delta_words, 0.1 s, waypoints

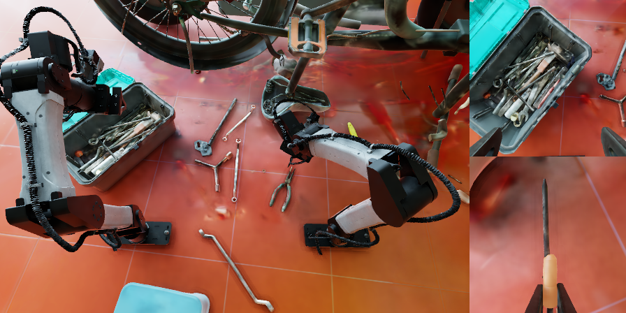R 212 790 436, 23 87 45, 87 3 -50, 13. L -349 547 433, 2 89 46, 100 -1 -4, 94. Camera 860, -1 89 45, 100 1 0

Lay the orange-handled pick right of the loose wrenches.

R left 30 down 15 near 10 tipnear 1 ccw 4 tipright 1 close 13 L right 0
